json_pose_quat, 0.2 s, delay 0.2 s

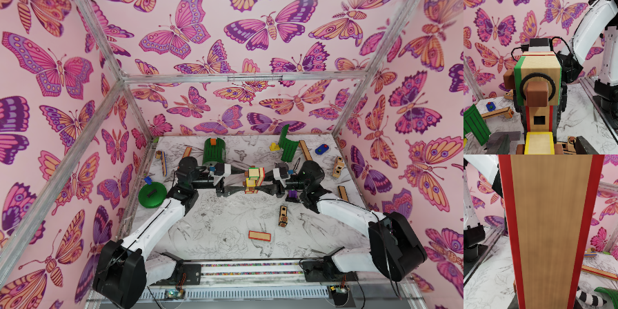R 250 -20 271, -1 100 2, 98 0 19, 31. L 237 36 317, -1 -100 0, -98 1 -20, 56. Camera -105 73 888, 62 0 -78, -2 -100 -1
{"right": {"position": [0.250, -0.020, 0.271], "rotation": [0.455, -0.443, -0.543, -0.549], "gripper": 0.031}, "left": {"position": [0.237, 0.036, 0.317], "rotation": [0.448, 0.445, -0.549, 0.547], "gripper": 0.056}}

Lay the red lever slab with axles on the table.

{"right": {"rotation": [0.454, -0.443, -0.543, -0.550], "gripper": 0.000}, "left": {"position": [0.240, 0.008, 0.318], "rotation": [0.447, 0.452, -0.548, 0.543]}}
